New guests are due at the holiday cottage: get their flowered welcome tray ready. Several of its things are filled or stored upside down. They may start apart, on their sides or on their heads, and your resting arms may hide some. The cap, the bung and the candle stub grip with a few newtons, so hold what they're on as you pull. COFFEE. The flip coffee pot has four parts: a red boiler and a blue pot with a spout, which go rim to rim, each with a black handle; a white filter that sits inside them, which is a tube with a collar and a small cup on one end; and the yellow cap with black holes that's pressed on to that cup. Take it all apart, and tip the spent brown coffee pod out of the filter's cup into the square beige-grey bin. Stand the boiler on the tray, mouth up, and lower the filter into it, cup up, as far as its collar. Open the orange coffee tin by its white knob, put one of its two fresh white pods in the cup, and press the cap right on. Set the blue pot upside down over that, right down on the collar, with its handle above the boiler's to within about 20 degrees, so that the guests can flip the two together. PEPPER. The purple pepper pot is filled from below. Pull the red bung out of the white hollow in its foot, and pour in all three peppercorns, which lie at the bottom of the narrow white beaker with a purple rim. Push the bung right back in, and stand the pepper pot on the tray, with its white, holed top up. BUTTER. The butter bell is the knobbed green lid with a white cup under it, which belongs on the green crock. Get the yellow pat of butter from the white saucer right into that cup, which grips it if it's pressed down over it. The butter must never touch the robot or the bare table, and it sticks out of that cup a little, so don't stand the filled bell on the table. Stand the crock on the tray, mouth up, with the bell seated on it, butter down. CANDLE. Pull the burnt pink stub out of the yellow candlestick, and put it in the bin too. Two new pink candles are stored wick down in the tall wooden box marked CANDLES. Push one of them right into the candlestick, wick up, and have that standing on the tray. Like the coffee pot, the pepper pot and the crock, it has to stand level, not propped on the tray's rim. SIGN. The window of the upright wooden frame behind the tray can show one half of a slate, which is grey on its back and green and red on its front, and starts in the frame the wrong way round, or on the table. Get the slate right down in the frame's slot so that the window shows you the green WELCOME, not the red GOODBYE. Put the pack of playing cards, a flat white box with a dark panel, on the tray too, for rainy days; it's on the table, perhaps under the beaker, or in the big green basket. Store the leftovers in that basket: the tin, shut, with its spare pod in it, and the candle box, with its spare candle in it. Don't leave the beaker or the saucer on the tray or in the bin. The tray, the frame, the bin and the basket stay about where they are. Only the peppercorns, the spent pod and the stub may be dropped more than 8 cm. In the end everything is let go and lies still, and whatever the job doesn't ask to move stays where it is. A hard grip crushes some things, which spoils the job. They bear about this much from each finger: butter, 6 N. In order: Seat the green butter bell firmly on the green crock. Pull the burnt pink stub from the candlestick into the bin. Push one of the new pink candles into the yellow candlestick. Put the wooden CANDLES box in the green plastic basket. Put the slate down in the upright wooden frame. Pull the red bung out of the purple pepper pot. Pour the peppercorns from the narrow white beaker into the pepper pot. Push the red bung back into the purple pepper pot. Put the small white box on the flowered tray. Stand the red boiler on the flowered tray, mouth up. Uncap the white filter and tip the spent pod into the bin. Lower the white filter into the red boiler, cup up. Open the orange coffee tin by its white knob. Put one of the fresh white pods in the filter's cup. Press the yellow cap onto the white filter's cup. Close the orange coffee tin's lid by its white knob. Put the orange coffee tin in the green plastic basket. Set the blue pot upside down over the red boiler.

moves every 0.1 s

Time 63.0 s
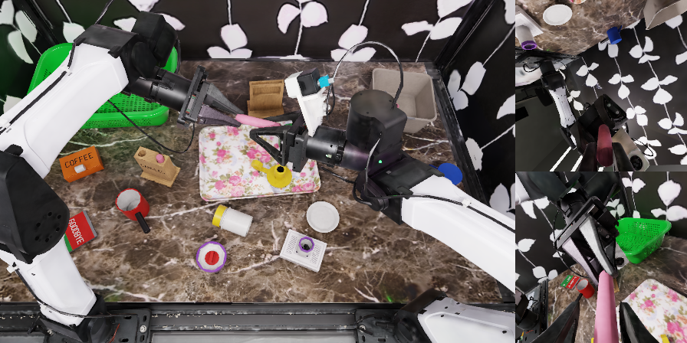C564 R500618329410519539544542580037 L494619334592534480532465588015

R499494509
R499494509
R499496507
R499498504
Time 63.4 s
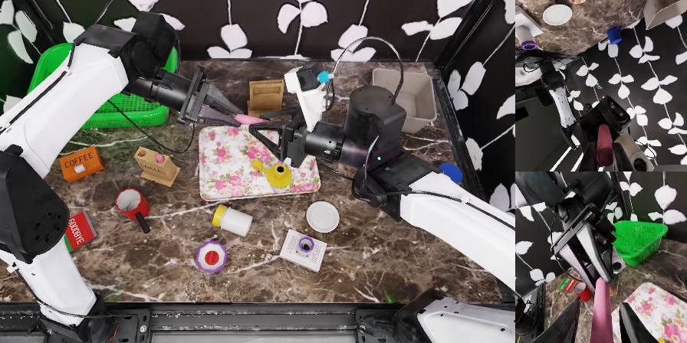C564 R500617331411518541545541580037 L494619334592534480532465588015

hold
hold
hold
hold
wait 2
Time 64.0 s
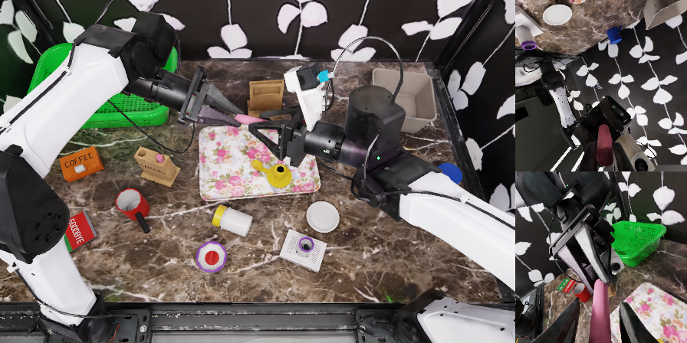C564 R500617332411518542546540579037 L494619334592534480532464588015

R500500500500499501470
R500500500500499500470
R500500500500499500485
R500500499500499500493
